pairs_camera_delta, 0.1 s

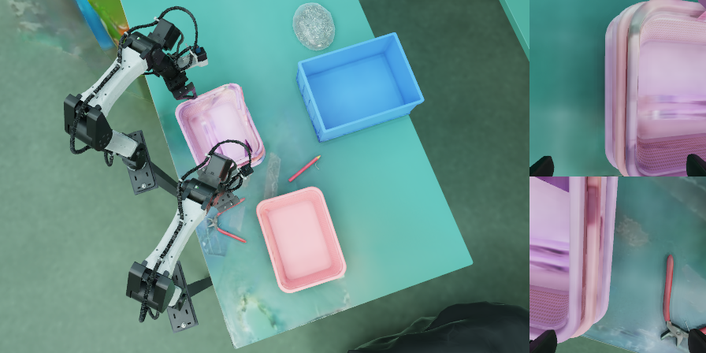R -127 25 1239, 12 -7 99, 50 87 0, 92. L -237 -284 1272, 38 23 90, 42 82 -39, 94. Camera 1362, 0 -19 -98

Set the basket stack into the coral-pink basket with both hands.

R: position x=+12 y=-33 z=-16 rotation rx=+7.1 ry=+4.3 rz=+7.1 grip=+1 | L: position x=+2 y=+3 z=+5 rotation rx=-1.4 ry=+1.7 rz=+1.1
